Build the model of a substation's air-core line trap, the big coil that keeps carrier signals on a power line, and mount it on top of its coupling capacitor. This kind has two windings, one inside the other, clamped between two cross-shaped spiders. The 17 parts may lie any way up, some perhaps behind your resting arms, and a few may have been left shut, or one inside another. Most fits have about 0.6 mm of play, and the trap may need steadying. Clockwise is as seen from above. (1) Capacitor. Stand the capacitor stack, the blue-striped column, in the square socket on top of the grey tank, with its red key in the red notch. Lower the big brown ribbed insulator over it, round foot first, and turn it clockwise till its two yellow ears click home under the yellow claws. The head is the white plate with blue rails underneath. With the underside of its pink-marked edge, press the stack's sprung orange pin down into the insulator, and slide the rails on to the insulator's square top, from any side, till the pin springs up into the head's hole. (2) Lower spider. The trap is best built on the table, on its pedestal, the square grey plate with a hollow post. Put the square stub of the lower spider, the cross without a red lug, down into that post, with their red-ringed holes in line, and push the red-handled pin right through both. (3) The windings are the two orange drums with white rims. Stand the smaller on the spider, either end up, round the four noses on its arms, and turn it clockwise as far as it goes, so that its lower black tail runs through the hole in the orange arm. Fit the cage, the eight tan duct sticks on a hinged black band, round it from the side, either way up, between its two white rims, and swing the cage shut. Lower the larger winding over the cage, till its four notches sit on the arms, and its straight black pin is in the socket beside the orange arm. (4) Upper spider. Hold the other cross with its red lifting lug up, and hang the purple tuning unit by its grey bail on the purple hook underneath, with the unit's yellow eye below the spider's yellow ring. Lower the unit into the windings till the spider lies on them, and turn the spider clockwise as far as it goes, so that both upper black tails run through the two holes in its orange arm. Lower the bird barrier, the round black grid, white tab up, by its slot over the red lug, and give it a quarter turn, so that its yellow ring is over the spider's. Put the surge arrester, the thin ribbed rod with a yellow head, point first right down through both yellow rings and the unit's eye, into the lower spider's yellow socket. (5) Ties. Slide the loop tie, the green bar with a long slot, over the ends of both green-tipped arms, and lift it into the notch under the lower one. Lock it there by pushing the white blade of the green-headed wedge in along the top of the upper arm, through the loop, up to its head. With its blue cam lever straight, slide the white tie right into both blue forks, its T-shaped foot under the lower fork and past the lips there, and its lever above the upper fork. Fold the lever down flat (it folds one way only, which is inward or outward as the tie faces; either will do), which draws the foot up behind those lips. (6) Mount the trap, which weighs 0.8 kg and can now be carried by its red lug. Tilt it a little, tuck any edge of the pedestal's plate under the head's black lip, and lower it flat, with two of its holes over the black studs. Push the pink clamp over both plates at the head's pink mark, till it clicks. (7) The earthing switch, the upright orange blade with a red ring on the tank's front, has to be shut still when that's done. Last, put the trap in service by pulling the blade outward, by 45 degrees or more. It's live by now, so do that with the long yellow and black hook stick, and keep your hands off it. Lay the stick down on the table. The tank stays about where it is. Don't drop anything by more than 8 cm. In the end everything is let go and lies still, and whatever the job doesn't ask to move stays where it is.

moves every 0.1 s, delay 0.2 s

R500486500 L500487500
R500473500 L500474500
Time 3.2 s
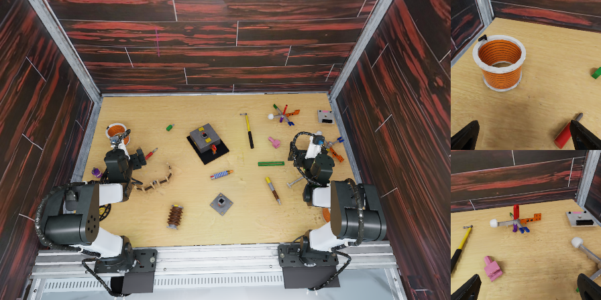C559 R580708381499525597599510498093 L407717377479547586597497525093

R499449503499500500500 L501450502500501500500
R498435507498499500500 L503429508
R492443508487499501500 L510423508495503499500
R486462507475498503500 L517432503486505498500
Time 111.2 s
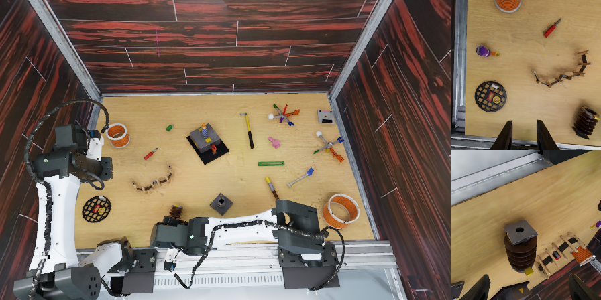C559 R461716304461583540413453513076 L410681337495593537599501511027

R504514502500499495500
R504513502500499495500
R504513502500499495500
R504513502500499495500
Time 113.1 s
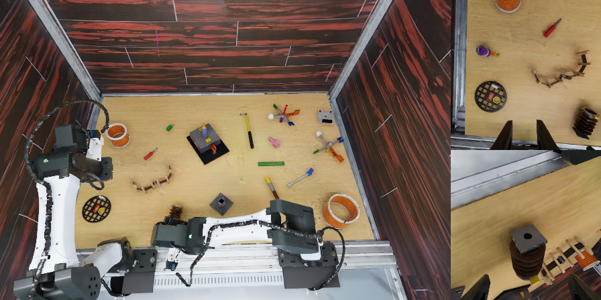C559 R462719305464584540411456512076 L410681337495593537599501511027

R502494502496499498500
R504489504493498497500
R505486509487495496500
R504483512482493497500
R504484511478490499500
R505486508476488500500
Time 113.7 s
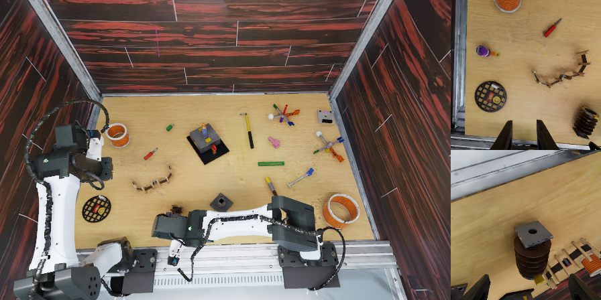C559 R463719308467588533409461514076 L410681337495593537599501511027

R504488504476486502500
R501488501475486504500
R497495497479487505500
R494501493483489505500
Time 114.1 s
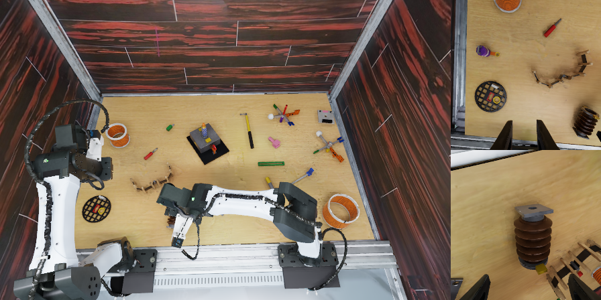C559 R465716316466593512408464517076 L410681337495593537599501511027

R494506490487491503500
R492505489491493503500
R491502490494495503500
R490501491496497503500
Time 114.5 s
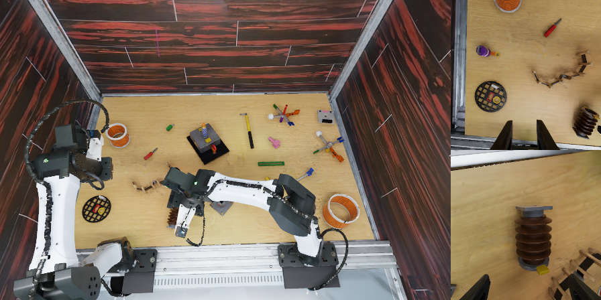C559 R465718317463593495408464515076 L410681337495593537599501511027

R489501492498497503500
R490501493498498502500
R492499494498498502500
R493497495
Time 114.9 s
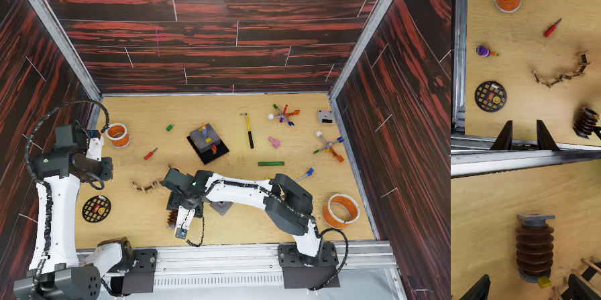C559 R465720316463593492408464514076 L410681337495593537599501511027

R493495495499499503500
R493495496499499503500
R494495495
R495496495
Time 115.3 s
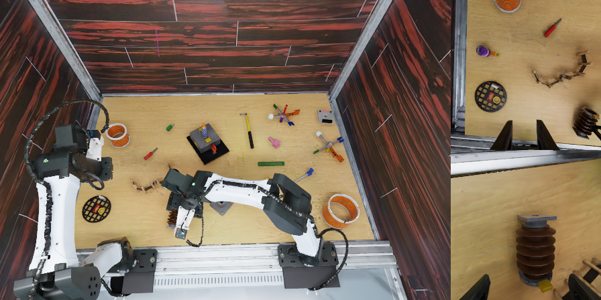C559 R464721316463593492408464514076 L410681337495593537599501511027

R495496495
R496496494
R496496494
R496496494
R496496494
R496496494
R496496495
R496496496
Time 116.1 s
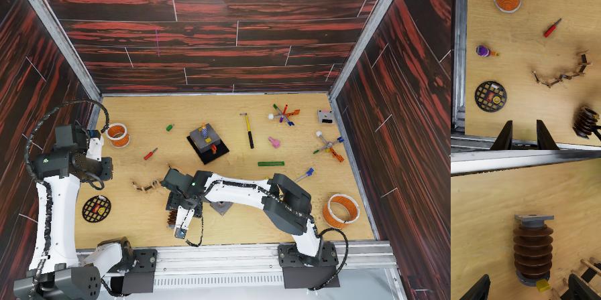C559 R464721316462592492408464514076 L410681337495593537599501511027

R497497498
R498497499
R498497499
R498497500
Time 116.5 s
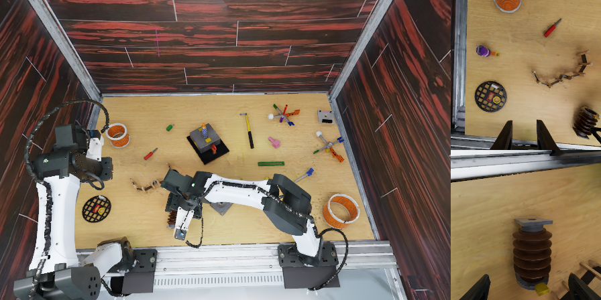C559 R463720315462592491408463514076 L410681337495593537599501511027

R498497499
R498497499
R498497500
R498497500
R498497500
R498497499
R498497500
R494506497
R490513495500499501500
R490515495
R491519496
R493517499
R493516499
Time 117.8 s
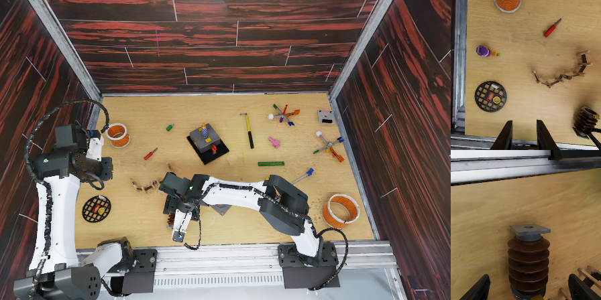C559 R461723314461592490408462512076 L410681337495593537599501511027

R496512499
R497512499
R497511499
R498513499
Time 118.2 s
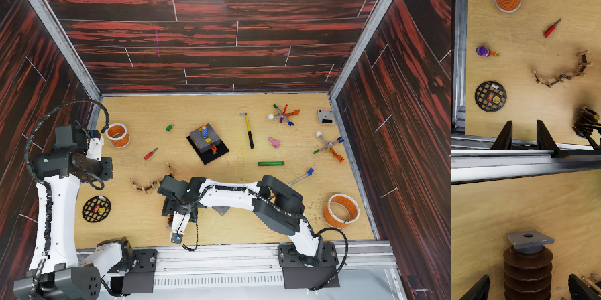C559 R459726313461591490408462511076 L410681337495593537599501511027

R498514499
R498513499
R498512499
R499509499
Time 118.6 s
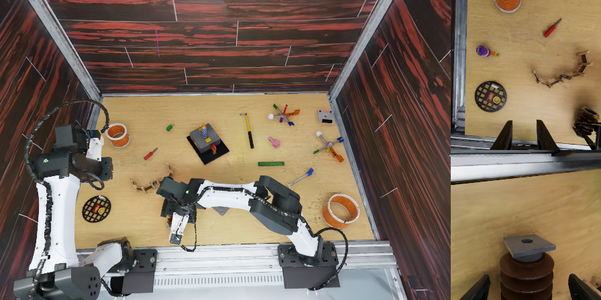C559 R458729313460591490408461511076 L410681337495593537599501511027

R500507500
R501505500
R501505500
R502506500
